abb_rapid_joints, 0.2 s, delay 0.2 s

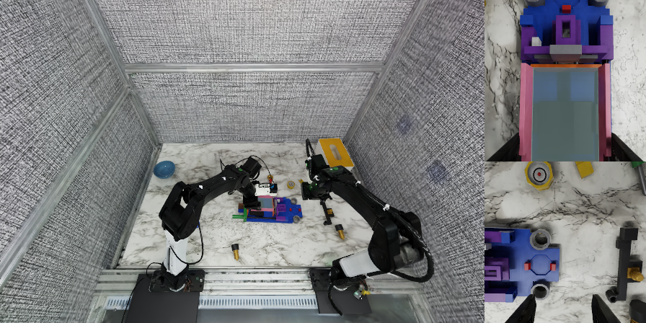R joints 16 85 65 -56 4 15, 302 -233 131, 26 0 -97, 0 -100 0, 48. L joints -39 112 85 -45 21 49, 297 -15 93, -1 -45 -89, -100 3 0, 70. Camera -138 52 897, 64 0 -77, 0 -100 -1
T_ROB_R: MoveAbsJ [15.6,85.0,65.5,-55.7,3.7,14.9], vmax, fine, tool0;
T_ROB_R: g_MoveTo 47.9;
T_ROB_L: MoveAbsJ [-39.2,112.1,84.5,-44.9,20.7,49.0], vmax, fine, tool0;
T_ROB_L: g_MoveTo 69.9;

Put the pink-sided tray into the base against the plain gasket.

T_ROB_R: g_MoveTo 48.1;
T_ROB_L: MoveAbsJ [-38.3,113.3,79.7,-39.6,21.0,49.6], vmax, fine, tool0;
T_ROB_L: g_MoveTo 66.7;
